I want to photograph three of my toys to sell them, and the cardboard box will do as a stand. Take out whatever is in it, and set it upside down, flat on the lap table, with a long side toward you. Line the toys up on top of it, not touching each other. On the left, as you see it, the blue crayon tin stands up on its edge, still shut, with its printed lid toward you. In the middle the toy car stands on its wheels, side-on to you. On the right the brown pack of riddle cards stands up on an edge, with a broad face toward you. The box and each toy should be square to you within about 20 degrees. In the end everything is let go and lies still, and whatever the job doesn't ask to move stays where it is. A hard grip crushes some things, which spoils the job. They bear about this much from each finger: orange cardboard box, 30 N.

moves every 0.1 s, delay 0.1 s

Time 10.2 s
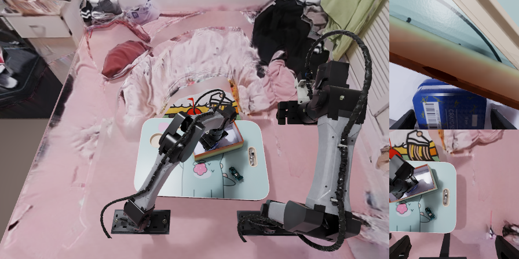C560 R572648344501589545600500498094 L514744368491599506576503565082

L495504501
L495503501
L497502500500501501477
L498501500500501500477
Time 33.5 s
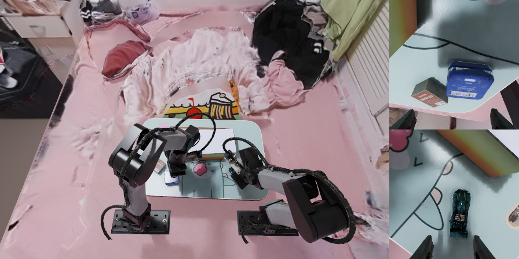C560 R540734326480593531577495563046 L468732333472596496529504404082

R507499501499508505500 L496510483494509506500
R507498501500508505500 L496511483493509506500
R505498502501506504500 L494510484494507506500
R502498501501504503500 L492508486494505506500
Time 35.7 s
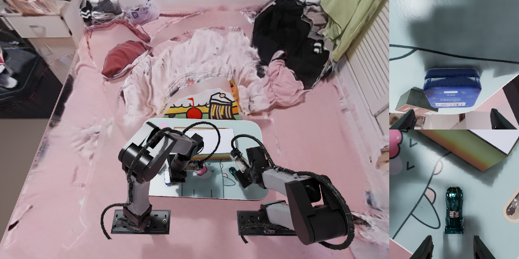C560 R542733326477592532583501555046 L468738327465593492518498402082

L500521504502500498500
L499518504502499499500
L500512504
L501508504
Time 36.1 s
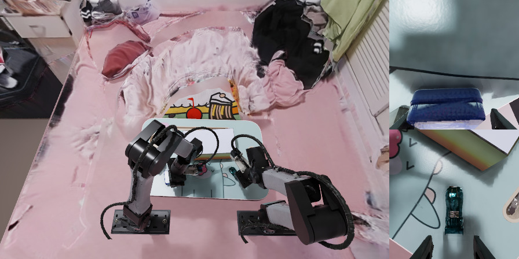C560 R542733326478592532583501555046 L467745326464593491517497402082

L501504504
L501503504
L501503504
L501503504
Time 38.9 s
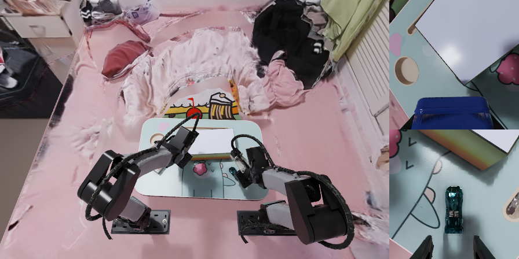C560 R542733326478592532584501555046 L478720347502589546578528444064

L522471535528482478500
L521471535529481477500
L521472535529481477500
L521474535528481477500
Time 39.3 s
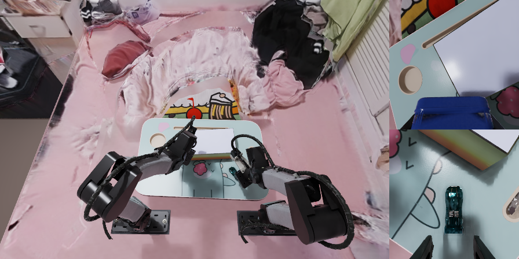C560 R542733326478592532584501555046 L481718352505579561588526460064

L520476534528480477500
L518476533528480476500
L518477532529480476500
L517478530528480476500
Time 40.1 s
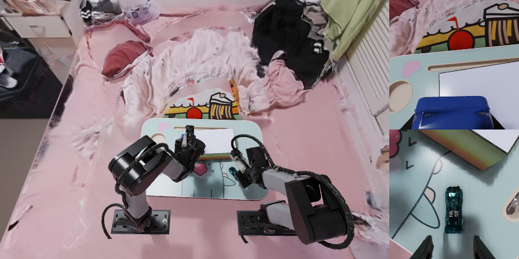C560 R542733326478592532584501555046 L487720362499554584599510494064

L511487511511495491500
L512488511510496491500
L513487512510496491500
L513484512510497491500
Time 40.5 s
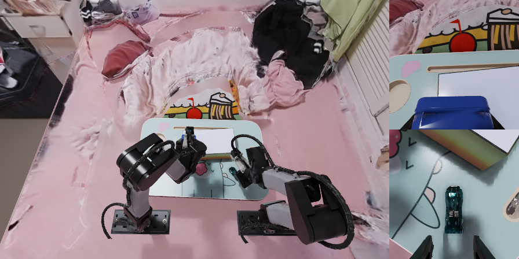C560 R542733326478592532584501555046 L487722363497551586600508499064

L512484510509498492500
L511484509508498493500
L510484508507499493500
L510484508507499494500
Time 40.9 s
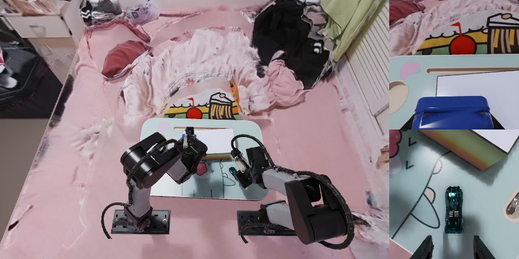C560 R542733326478592532583501555046 L488722363496549587600507500064

L510484508507499494500
L509485508506499494500
L507488506504499496500
L503493503502499498500
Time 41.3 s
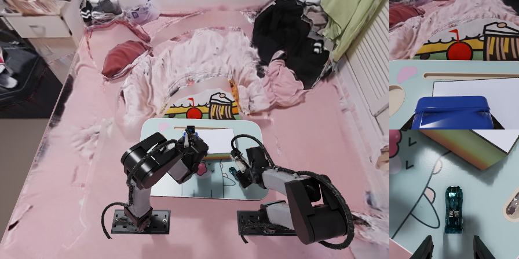C560 R542733326478592532583501555046 L490719365498545589600503501064

L501497501
hold
hold
hold
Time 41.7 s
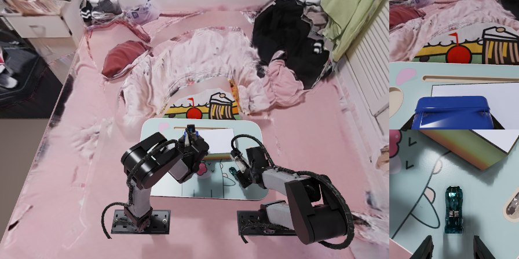C560 R542733326478592532583501555046 L490718366498544590600502502064

L501503500501500499500
L502506501
L501511500
L499516498499501501500
L499512498
L499507498
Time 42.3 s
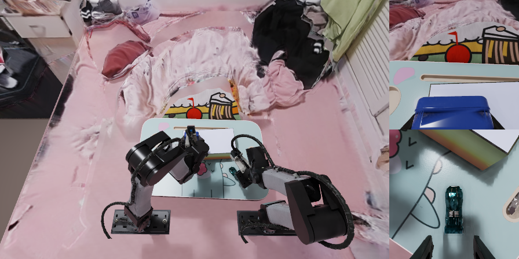C560 R542733326478592532583501555046 L491721366498544590600501502064

L499505498
L498507498
L498507497498501501518
L498506497498501502518
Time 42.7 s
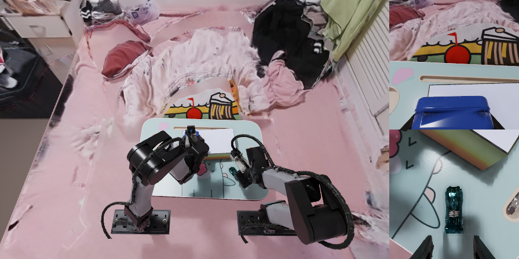C560 R542733326478592532583501555046 L491721366498543590600500502066

L494509495497499503512
L491512494495498504500
R496502514505502501500 L489506484494498506500
R492505528509503502500 L486499474493497507500
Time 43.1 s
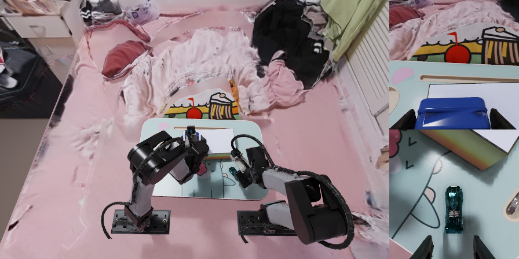C560 R542733326478592531583501555046 L490721366498543590600501502081

R491514526507503502500 L490488465492500507500
R491519522505502501500 L495477462493503506500
R493513519505502502500 L494482469493503505500
R493509519506502502500 L486495472487504509500
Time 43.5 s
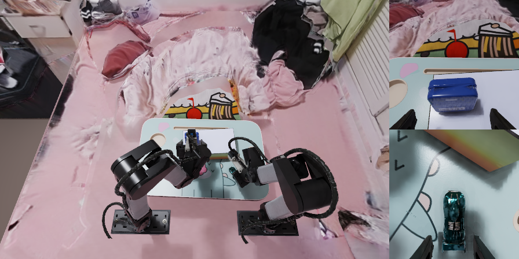C560 R541741328479593529583502555046 L491714357500546589600502499081

R493505521507502502500 L479506475480505513500
R494507517505502501500 L477507476475508513500
R495508513503502501500 L477503479472509512500
R495503514504502501500 L477499482471510511500
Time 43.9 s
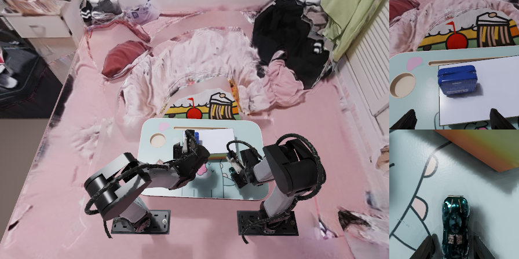C560 R540746328479594528583502555046 L487710352501559581599507493081

R495498515505502502500 L478499481469511512500
R496497513504502501500 L476500478468512512500
R497497511503502501500 L476501475468513512500
R497497510503502501500 L475499474468513512478
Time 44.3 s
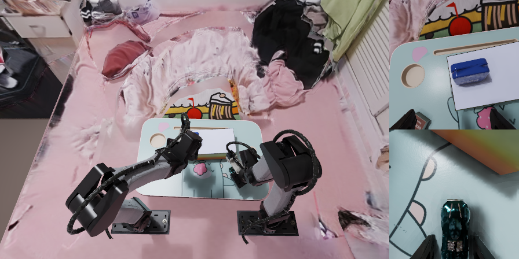C560 R540747329479593529583501555046 L481706351501576565598512484081

R497497510503502501500 L476496473468514511478
R497497510502502501476 L476493474468513510488
R498498508502501501476 L475493473468513510500
R499499504501501501487 L475496471467513510500
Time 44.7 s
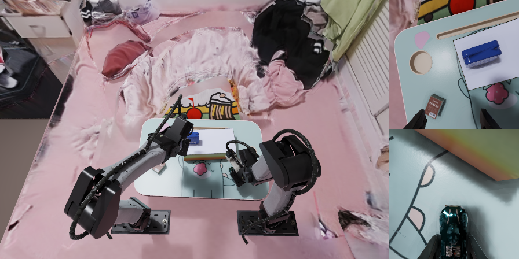C560 R539746331479593531584501554031 L476702350500588548596514475059

R500500500500500500494 L474496470466513510500
R503492486496498499494 L475494470467513510500
R506484474492495498494 L475491471468512509500
R506485474492495498504 L482494472475510507500
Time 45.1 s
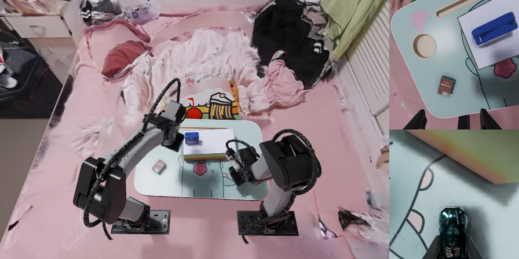C560 R539745332479593531584501554028 L469699348495597525592514463059

R502483479494489499500 L481493472474509506500
R499484481493484500500 L480491473473509507500
R494479491495477501500 L478489477471509507500
R488473504498473502500 L478489477470509508500
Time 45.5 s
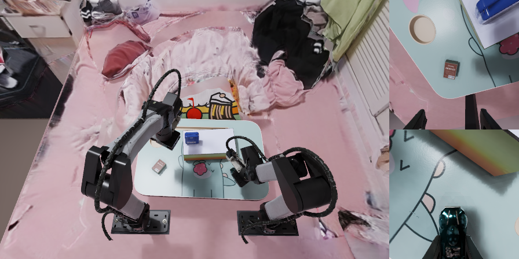C560 R540738329477594527580502560028 L465697346489599507588512453059

R485473509499471502500 L480492476469510507500
R484474507498470502500 L481494476469510508500
R482476509498469502500 L484500486475508506500
R480478511497469502500 L486506496482507505500
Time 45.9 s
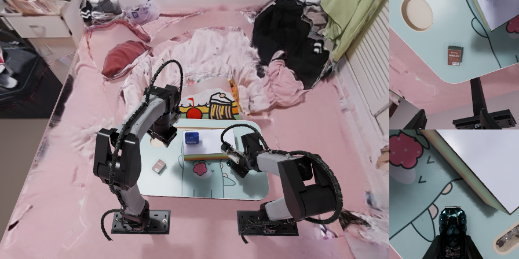C560 R536730336470592524563500578028 L461697347483598487583507444059

R478486512496471502500 L486518495488504503500
R477492511495472501500 L486528491491502502500
R479496507495476501500 L487530488494501501500
R476497508495477502500 L490536488494500501500
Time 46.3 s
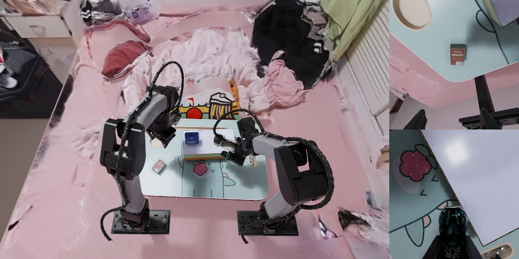C560 R530725345466593516542500591028 L458704349480596480580505441059

R476498510495478502500 L493540490495500500500
R474498513495478502500 L495544492495500500500
R480499506495483502500 L496532491495500500500
R480498507495484503500 L496530490494500500500
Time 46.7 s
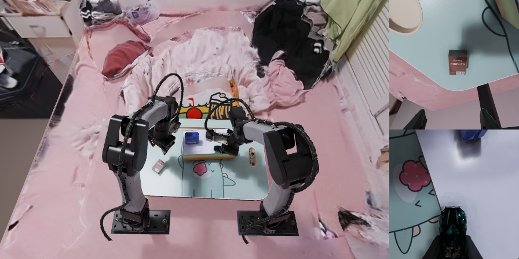C560 R523725353464593508524501597028 L456717347479595479580504440059

R480498508495484503500 L495528487494500501500
R479499512496484502500 L494530483492500501500
R480498511497486503500 L494529481491499501500
R487498501496489502500 L495518485492499501500
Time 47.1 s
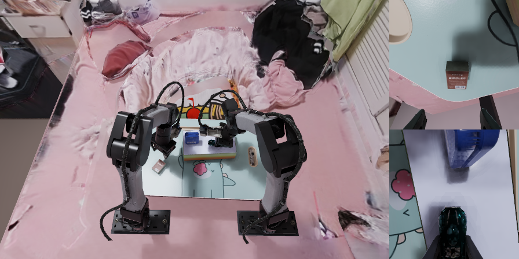C560 R517725362463593504511500599028 L456728346479595477580504440059

R490498498495491502500 L495511486493499501500
R491499497495493502500 L495507485493499501500
R490499498496493503500 L494507482492499501500
R490499498496494503500 L494507480490499501500
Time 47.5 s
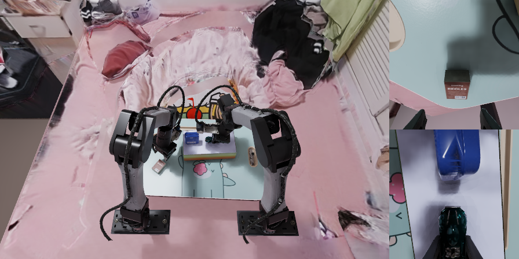C560 R514725365463593502506500600028 L456731347479595478580504440059

R491499497496494503500 L494506480490499502500
R491499498496494503500 L494505480490499502500
R492499498496494503500 L494504480491499501500
R492499497496495503500 L494504480491499501500
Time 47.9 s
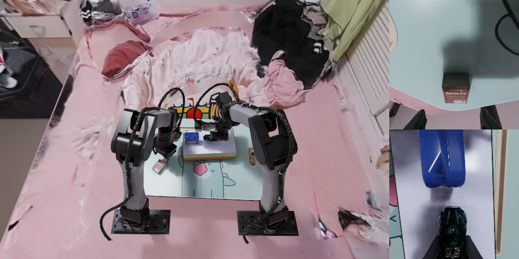C560 R513725367462593502503499600028 L456733346478595476580503440059

R493499495496496502500 L494502480491499501500
R495499492496496502500 L494501481491499501500
R496499491496496502500 L494500481491499501500
R497499491496497502500 L494499481491499501500
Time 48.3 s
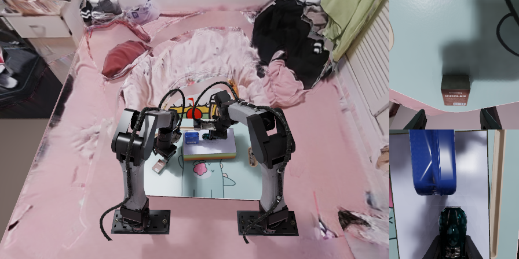C560 R512725368462592502502499600028 L456734346478595476580503440059

R497499491496497502500 L494499481491499501500
R497499491496497502500 L494499481491499501500
R497499492496497502500 L495498482491500501500
R497500495497498502500 L497497485493500501500
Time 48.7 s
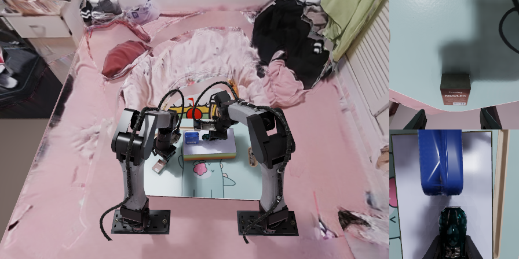C560 R511724367461592499500501600028 L455735344478594473580502440059

R498500497 L498497489495500500500
R499500498 L499498493497500500500
L500499497
hold
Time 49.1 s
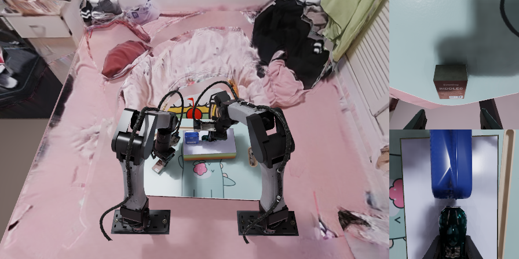C560 R511724366460592497499503600028 L454734341477592469580500440059

hold
L501500502
hold
L501500502
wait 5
R500506501 L499512503502500500500
R500511501502500500500 L498524505503500499500
R501514499 L497530502
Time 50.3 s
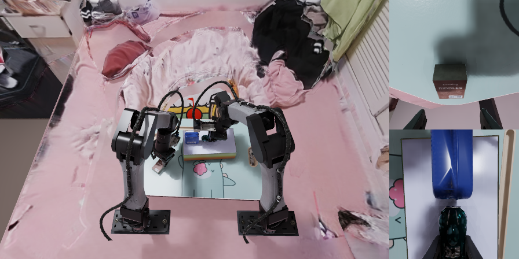C560 R511724366460592497499503600028 L454735341477592469580500440059

R502517496500500499500 L495531499
R502515494 L496525498501500500500
R502512495 L497520499501500500500
R502508495 L498514500
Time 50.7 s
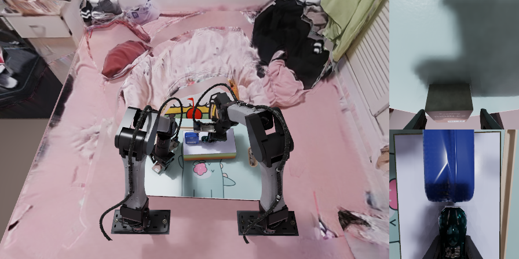C560 R511727366459591498499502600028 L453743339477592468580499440059

R503507495 L498508500
R503507495498501499518 L499505501
R503506495498501499518 L499504501
R504506491497500498512 L499503500
